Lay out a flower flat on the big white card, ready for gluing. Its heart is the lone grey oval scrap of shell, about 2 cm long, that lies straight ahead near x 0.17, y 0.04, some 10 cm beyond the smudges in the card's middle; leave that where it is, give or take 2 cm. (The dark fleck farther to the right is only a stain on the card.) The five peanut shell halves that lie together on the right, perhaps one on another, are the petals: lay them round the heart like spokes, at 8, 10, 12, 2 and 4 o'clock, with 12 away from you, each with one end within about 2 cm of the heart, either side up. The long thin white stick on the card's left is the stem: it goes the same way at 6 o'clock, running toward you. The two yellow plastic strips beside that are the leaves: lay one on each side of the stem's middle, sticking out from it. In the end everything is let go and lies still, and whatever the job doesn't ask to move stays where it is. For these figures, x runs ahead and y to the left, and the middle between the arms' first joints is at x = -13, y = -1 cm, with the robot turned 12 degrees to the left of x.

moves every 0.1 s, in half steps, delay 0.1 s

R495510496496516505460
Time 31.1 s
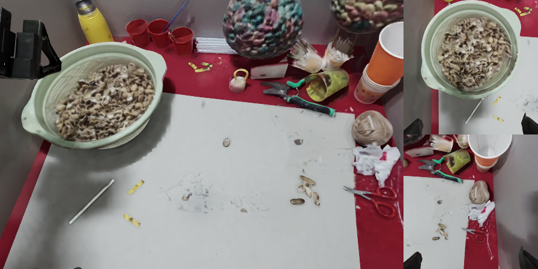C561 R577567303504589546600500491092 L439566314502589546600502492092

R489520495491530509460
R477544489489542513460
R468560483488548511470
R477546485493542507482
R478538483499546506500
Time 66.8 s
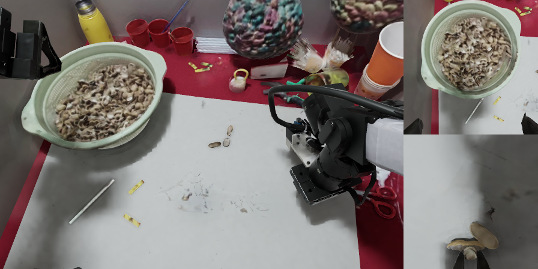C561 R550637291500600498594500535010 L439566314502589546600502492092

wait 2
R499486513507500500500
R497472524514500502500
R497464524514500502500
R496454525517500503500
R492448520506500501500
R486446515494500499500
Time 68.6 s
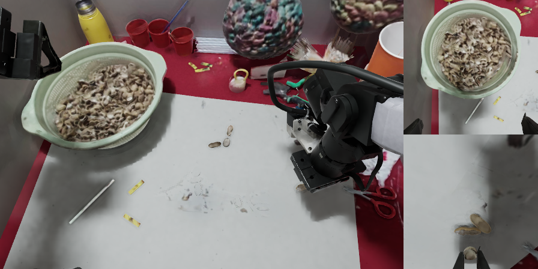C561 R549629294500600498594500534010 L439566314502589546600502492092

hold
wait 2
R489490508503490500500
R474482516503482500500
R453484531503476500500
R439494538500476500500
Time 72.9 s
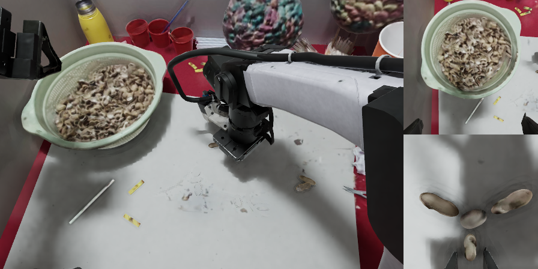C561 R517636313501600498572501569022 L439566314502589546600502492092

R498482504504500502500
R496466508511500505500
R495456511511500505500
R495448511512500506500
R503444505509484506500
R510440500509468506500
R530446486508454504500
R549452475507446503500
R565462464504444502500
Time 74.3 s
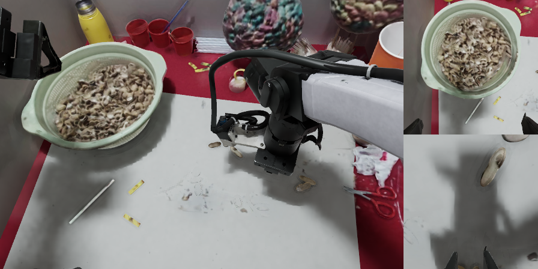C561 R533630303500600499531501595022 L439566314502589546600502492092

R542482473502454503500
R535484477504458502500
R535486477504462502500
R538486478504464502500
R527486486504472502500
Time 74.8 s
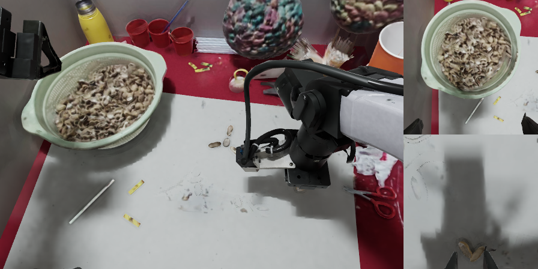C561 R543630296501600497503503600022 L439566314502589546600502492092

R521492488504466502500
R517496490503464500500
R515494494504466502500
R511496502506474501500
R508498504507482503500
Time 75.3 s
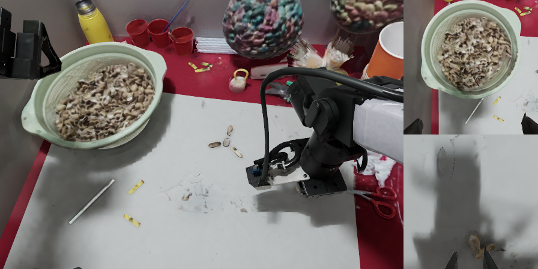C561 R546631294501600495483505598022 L439566314502589546600502492092

R505502504506486501500
R506504501506488501500
R504502502504492502500
R506498501
R505494504
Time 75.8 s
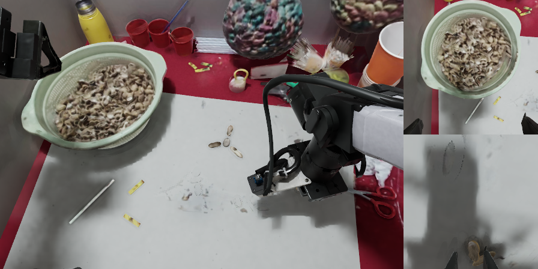C561 R546633294501600497474504596022 L439566314502589546600502492092

R504492502
R504492502
R504492502
R502492503
R501494502
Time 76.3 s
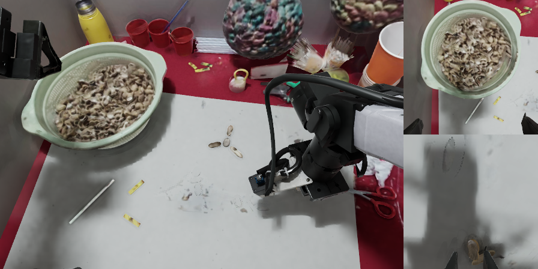C561 R547633294501600497473503596022 L439566314502589546600502492092

R498494501
R498494501
R498496501
hold
hold
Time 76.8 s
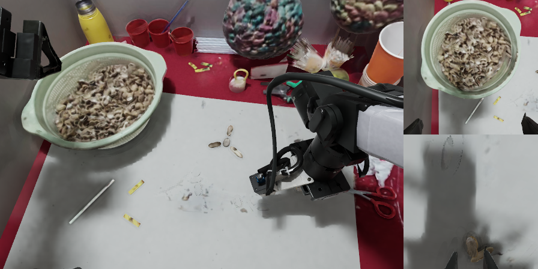C561 R547633294501600498473502596022 L439566314502589546600502492092

hold
R500508500500496500500
R503514500500492500500
R504520499500490500500
R503522498499488498500
R502520496497490500500
R502522496497494500500
R502526496
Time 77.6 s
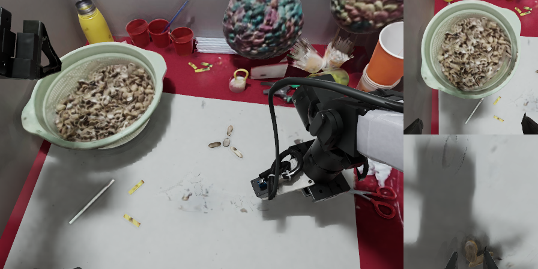C561 R547635295500600500468500595022 L439566314502589546600502492092

R501524494
R501520494493498497500
R501516494493498497500
R501516494
R502514496
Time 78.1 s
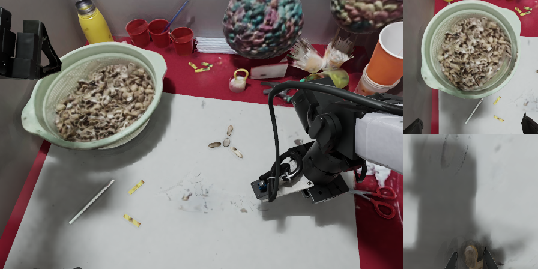C561 R548636295500600500468500595022 L439566314502589546600502492092

R502514496
R500510497
R502506499
R502504499
R500504500
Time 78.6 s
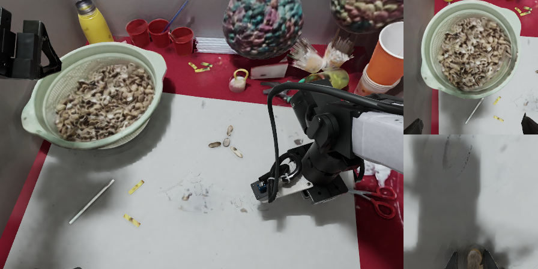C561 R548637294500600498467502594022 L439566314502589546600502492092

R500504500
R502504499
R502504499
R500504500
R502504499
R502504499
R502504499
R500504500
R500504500500500500486
R502504499500500500486
R502504496499500498494
R501504494
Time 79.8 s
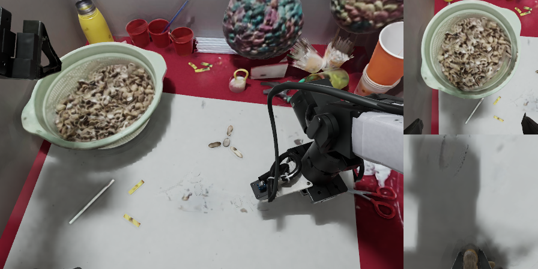C561 R548637295500600499467501594012 L439566314502589546600502492092

R501504494
R502504496
R499490508506500501505
R497476520511500502500
R497466520511500502500
R495458521514500502500
R491448521506500501500
R487442519499500498500
R487450526
R490468527506502501500
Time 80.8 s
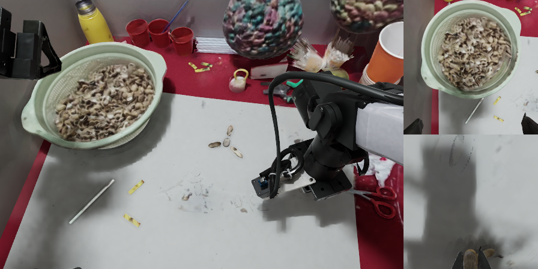C561 R547633295501600496467504594012 L439566314502589546600502492092

R493480517
R493482517506502501500
R493480517506502501500
R493480517506502501500
R493484515506502501500
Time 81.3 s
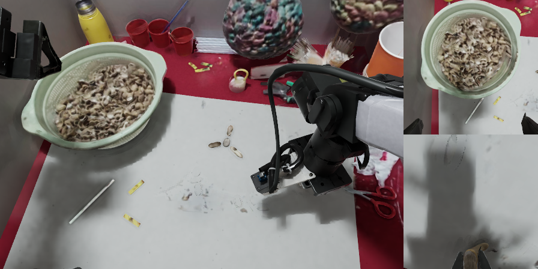C561 R547631296501600497467504594012 L439566314502589546600502492092

R496490508
R497494502
R498496501
R500496503
R501496502
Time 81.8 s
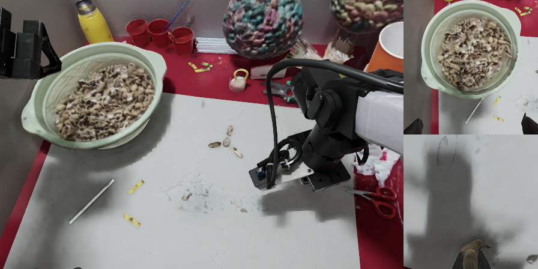C561 R546630297501600498468502595012 L439566314502589546600502492092

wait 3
R488488511
R476478522502502499500
R456482541503504500500
R444496549499508498500
R440508547494508499500
R439512548494510499500
